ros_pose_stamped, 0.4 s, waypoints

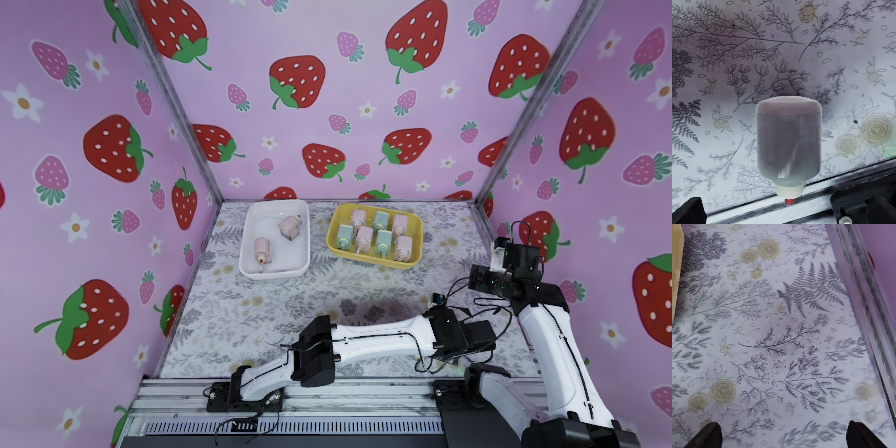R 260 -367 194, 59 -17 -79, -25 -97 2, 69. L 106 -174 135, 30 -11 -95, -32 -95 0, 88. Camera -115 57 889, 64 0 -77, 0 -100 -1
right_pose: {position: {x: 0.2601, y: -0.3668, z: 0.1939}, orientation: {x: 0.938, y: -0.117, z: 0.322, w: 0.050}}
right_gripper: {position: 0.0693}
left_pose: {position: {x: 0.1060, y: -0.1744, z: 0.1354}, orientation: {x: 0.974, y: -0.159, z: 0.160, w: 0.029}}
left_gripper: {position: 0.0882}

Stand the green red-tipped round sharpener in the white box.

right_pose: {position: {x: 0.2543, y: -0.3623, z: 0.1899}, orientation: {x: 0.941, y: -0.111, z: 0.317, w: 0.043}}
right_gripper: {position: 0.0698}
left_pose: {position: {x: 0.1067, y: -0.1753, z: 0.1254}, orientation: {x: 0.974, y: -0.152, z: 0.165, w: 0.017}}
left_gripper: {position: 0.0896}
